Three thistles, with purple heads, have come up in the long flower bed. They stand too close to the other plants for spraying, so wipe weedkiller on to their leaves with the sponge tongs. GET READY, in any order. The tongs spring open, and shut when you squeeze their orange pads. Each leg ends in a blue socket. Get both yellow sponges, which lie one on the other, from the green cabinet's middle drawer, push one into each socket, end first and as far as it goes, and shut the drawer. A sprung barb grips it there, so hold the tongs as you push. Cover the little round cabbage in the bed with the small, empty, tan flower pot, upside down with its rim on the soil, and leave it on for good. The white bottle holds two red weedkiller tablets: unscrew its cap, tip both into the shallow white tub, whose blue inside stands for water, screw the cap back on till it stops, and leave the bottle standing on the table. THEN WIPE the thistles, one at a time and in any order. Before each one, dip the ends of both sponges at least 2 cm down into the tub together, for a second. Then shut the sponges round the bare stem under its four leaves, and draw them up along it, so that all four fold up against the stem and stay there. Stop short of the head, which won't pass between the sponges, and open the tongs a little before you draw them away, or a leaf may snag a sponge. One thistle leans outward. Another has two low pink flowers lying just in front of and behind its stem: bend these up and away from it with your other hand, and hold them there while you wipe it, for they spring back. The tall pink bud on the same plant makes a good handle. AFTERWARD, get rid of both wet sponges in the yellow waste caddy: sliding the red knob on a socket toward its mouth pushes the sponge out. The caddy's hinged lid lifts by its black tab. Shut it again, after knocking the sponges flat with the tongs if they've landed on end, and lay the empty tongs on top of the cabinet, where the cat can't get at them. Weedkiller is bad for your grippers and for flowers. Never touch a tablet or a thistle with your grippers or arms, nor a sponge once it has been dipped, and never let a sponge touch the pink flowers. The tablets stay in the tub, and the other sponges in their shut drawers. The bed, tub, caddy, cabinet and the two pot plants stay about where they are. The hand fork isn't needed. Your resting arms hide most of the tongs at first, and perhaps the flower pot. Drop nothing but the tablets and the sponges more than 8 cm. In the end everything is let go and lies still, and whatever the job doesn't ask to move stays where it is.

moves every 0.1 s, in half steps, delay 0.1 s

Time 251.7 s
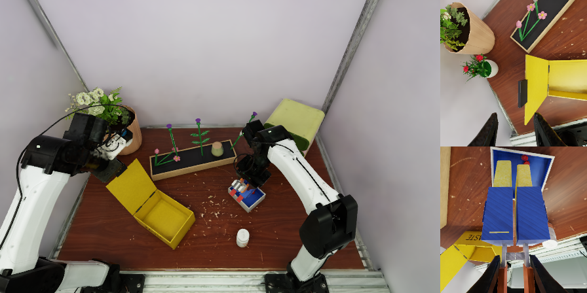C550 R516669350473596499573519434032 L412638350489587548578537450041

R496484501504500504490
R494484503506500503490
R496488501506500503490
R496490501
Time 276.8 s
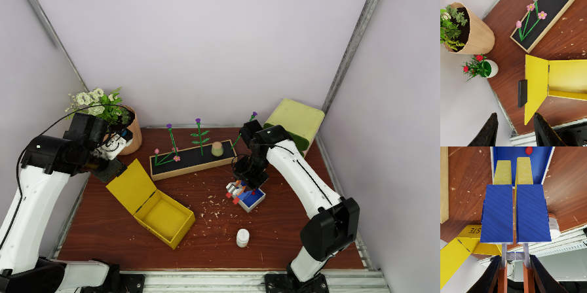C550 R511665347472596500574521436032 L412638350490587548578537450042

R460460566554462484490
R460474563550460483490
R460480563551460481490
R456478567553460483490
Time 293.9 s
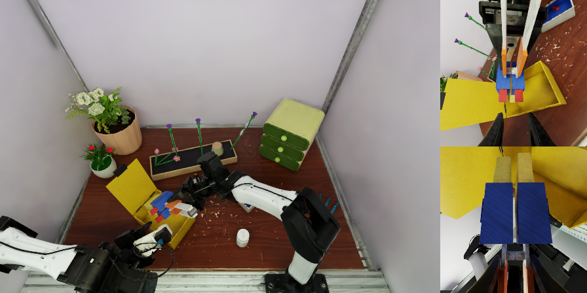C550 R454669332412539474547572449033 L445662310523553582550565444028

R500498489496494504490 L501504507520504509500
R499500493 L501500507517504506500
R500498497 L498494507514502503500
L497490508513500502500
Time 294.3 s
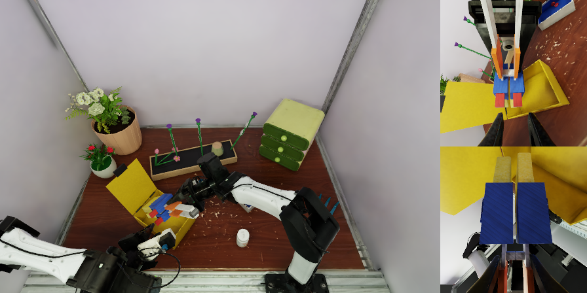C550 R454669330412536470547572449033 L446665310522551583547569445028

L497490508513500502500
L497490508513500502500
L497490508513500502500
L496492507511500503500
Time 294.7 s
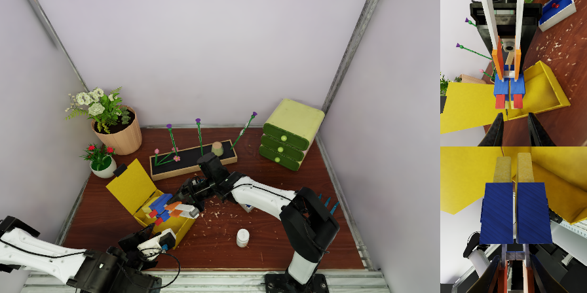C550 R454669330412536470547572449033 L446664310523548585547571447028

L496494504507500502500
L496498504
L496500501
hold
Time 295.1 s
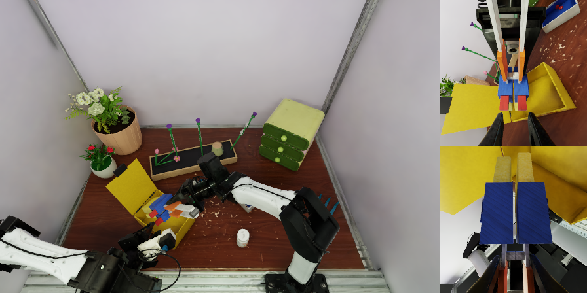C550 R454669330412536470547572449033 L446663311522546586546573449028

hold
hold
hold
hold
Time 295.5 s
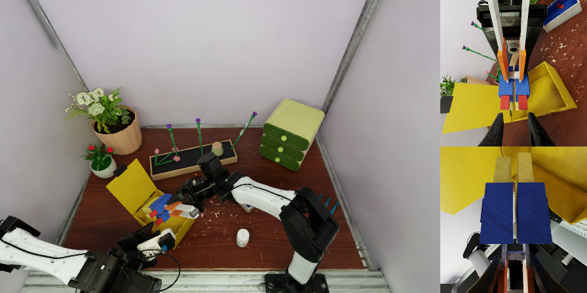C550 R454669330412536470547572449033 L446663311522546586546573450028

L500506511
L501512521497500497500
L502514526496500496500
L509512521496502496500
L517508512496506496500
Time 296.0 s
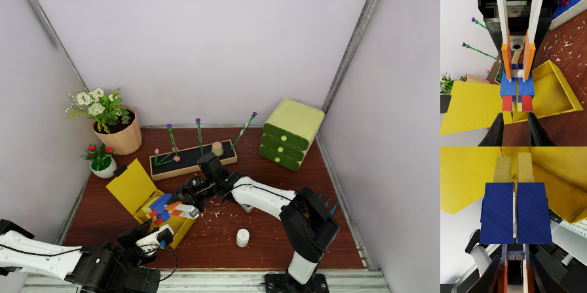C550 R454669330412536470547572449033 L444665315521545587548573451028

L521510508496506498500
L520512509496506498500
L518514510493504498500
L518514510494504497500
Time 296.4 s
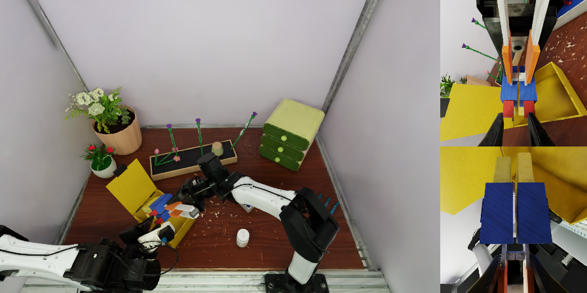C550 R454669330412536470547572449033 L444666317521545587547573451028

L520508506493506496500
L520506503494506497500
L518504499494506497500
L514504497494504497500
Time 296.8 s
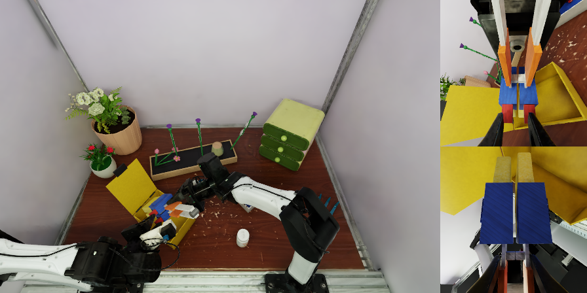C550 R454669330412536470547572449033 L445667318521545587547573451028

L513504496493504496500
L511504497493502496500
L510504499496502496500
L507502499
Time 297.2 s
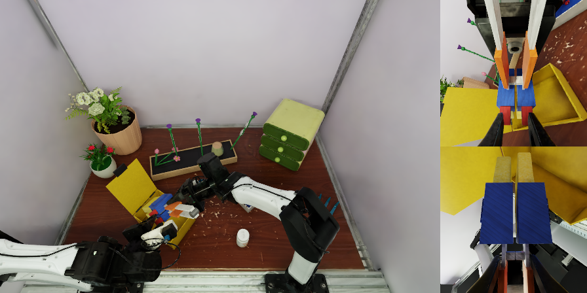C550 R454669330412536470547572449033 L446667318523546586547572449028

L504500499
hold
hold
hold
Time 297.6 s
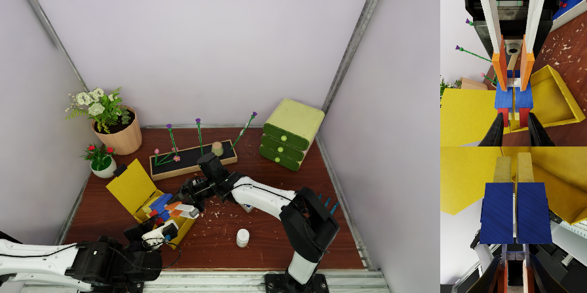C550 R454669330412536470547572449033 L447667318524547585547571448028

L496506504
L488512508
L484516512500500497500
L484516512
L487516512
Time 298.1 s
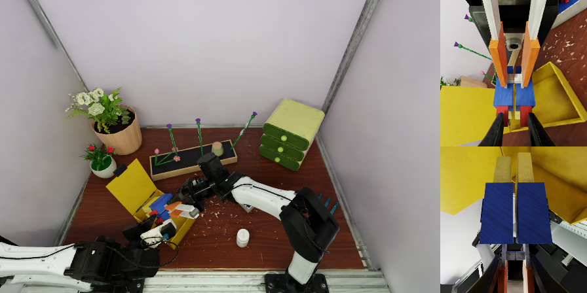C550 R454669330412536470547572449033 L444670320523546586548571449028

L488520511
L484522512
R502498496 L483524511
R500496494 L481522509501502507500
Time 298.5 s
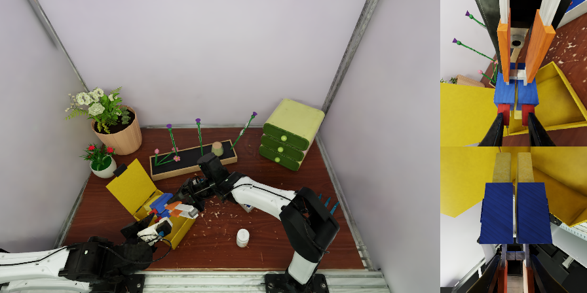C550 R454670331412538472547572449033 L442672322526545585551568448028

R500494494 L486518505501502507500
R500494494 L486518505501502507500
R500494494 L484518507501500507500
R500494494 L481522509500500508500
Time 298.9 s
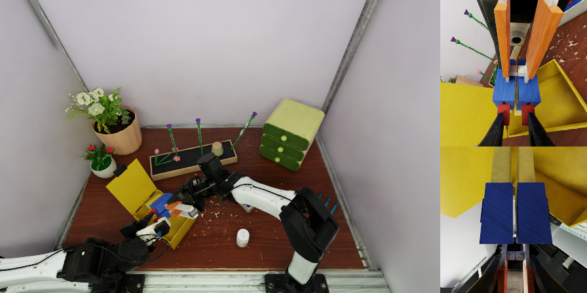C550 R454670331412538472547572449033 L441673322528544585551568448028

R500494494 L481522509500500508500
R500494494 L484520507501500510500
R499494493 L486516503501498510500
R499494493 L489512503501498510500
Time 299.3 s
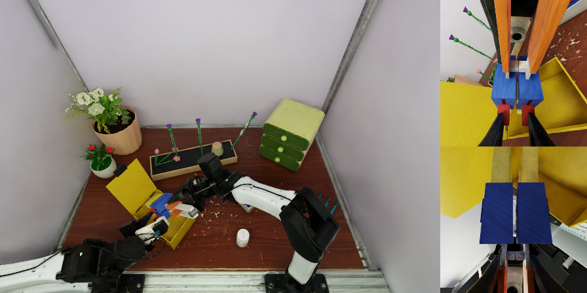C550 R454670331412538472547572448033 L440675323528544585551568448028

R499494493 L489510503500498508500
R499494496 L490510501500498508500
R499496496 L490510501500498508500
L490510501500498506500
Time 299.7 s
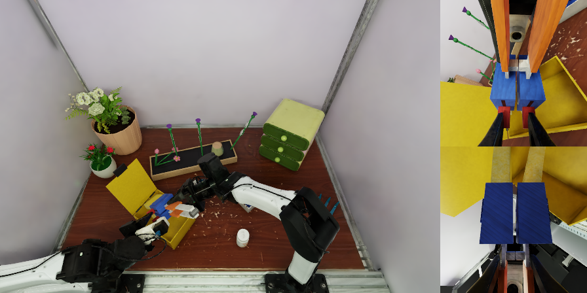C550 R454669330412537471547572448033 L440675323528544585550569448028

L490508501500498506500
L493504501
R498502507
R498504510 L501494501
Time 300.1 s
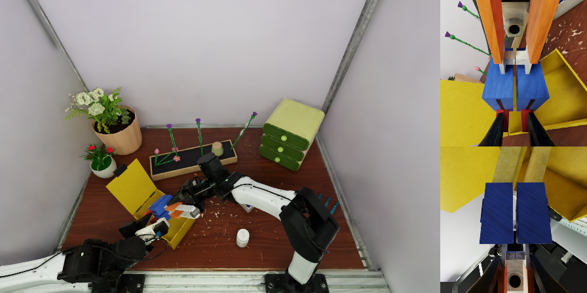C550 R454669329412535468547572449033 L438677324525546585548571447028

R498502510503504497490 L503494500
R498502510 L503494500
R498502510 L503494500
R498502510 L503494500
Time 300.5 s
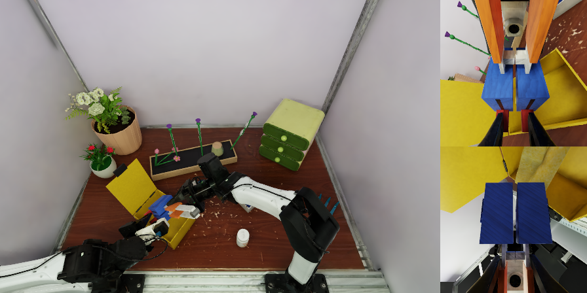C550 R454669329412535468547572449033 L438677324525546585547571447028

R498502510 L501494501
R497502508 L503494500
R498504507 L503496500
R500506506 L504496499
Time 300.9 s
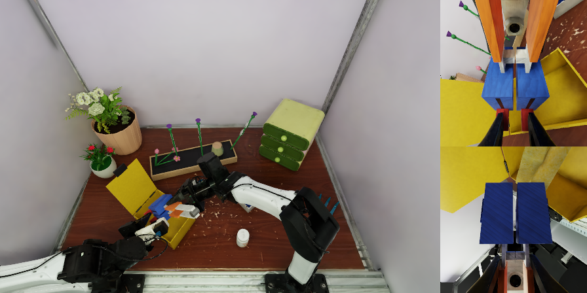C550 R454668329412536469547572449033 L438677324525545586548571449028

R500506503 L503496500
R500504503 L504496499
L503496500
L504496499
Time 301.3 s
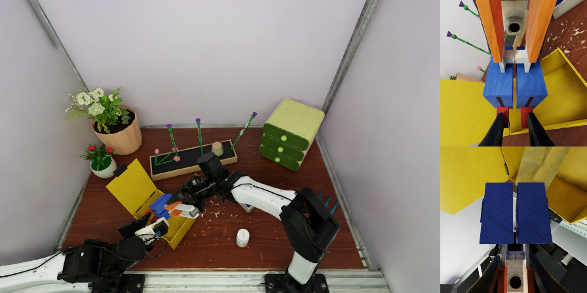C550 R454669330412536470547572449033 L438677324525545586548571449028

L503496500
L503496500
L505486487
L508476473
L498460455
L480456447500492506500
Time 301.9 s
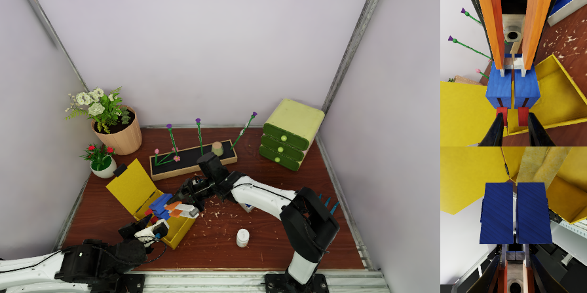C550 R454668330412536470547572449033 L441674321529545584548569446028

L457448478493474515500
L436440517488458522500
R512476492 L420430549481448526500
R524450485 L425430549472456529500
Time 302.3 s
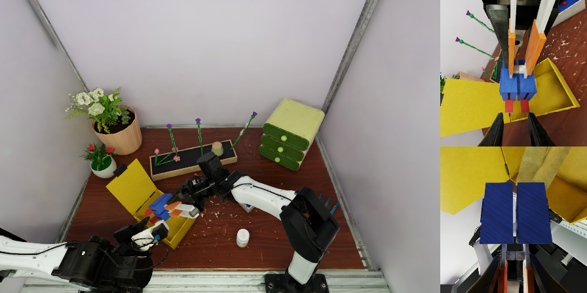C550 R454668330412537470547572449033 L439661318516552584554566449028

R541428494506506500490 L434438544464468532500
R558408506514510500490 L444448540457476533500
R567412527524516499490 L453464534454484530507
R571432545528522495490 L458472529454490524507
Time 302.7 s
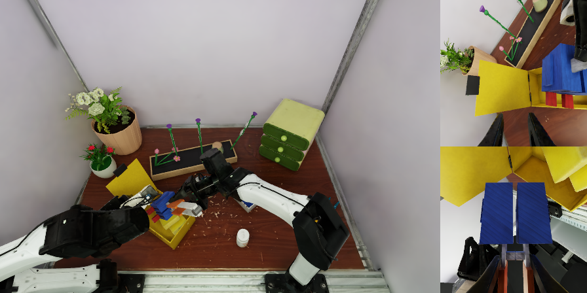C550 R459657330411538474546574451033 L429646329493564577564561454030

R565460545526522489490 L467484520457496519500
R567476547524522485490 L465490525457496510508
R570474547529524484490 L464494532456496503508
R567472541529522487490 L468496530460496499505
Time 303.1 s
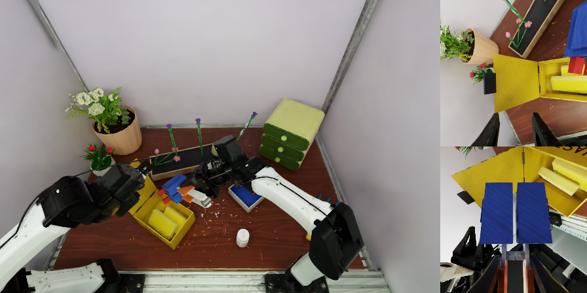C550 R467652338411544488544577455033 L424642335484574565567556452039

R568468540530520485490 L472508538465498492500
R570468541531520484490 L472518543468500487500
R566472540529520484490 L468520545473498484500
R573474541530522482490 L485518539482504484500
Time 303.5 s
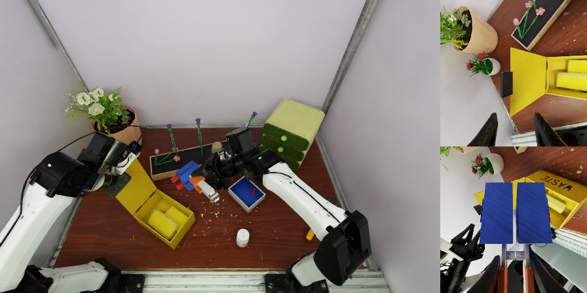C550 R478648347414551506545580462033 L414640345482584551577545454042

R577474543532522478490 L501518530489510486500
R567474538529518481490 L508516520493510490500
R570474541530520479490 L510512513496510493500
R574478543530520477490 L510512507494508497500
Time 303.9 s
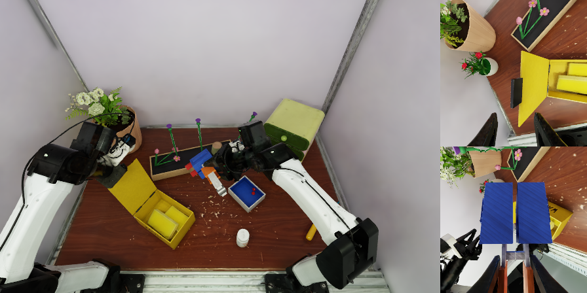C550 R487645354421557521550581468033 L413641348487586550579540453042

R567480535527518479490 L507514504493506498500
R573476541527520477490 L504514502493506498500
R575474544530520474490 L504514502493506498500
R567476538527518477490 L504514502493504498500
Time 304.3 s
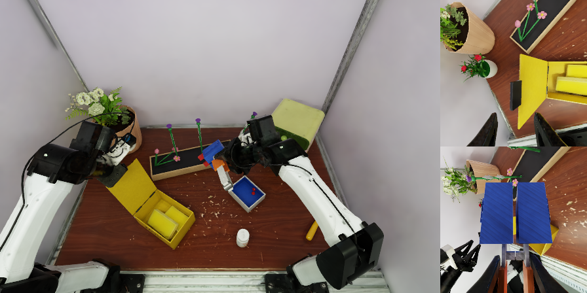C550 R496643361430562534556578472033 L414641349488586550578539452042

R573478544527520474490 L504512502494504500500
R575482547525520471490 L503512500494502500500
R570482544522520474490 L501508499
R574484551523520472490 L500506497
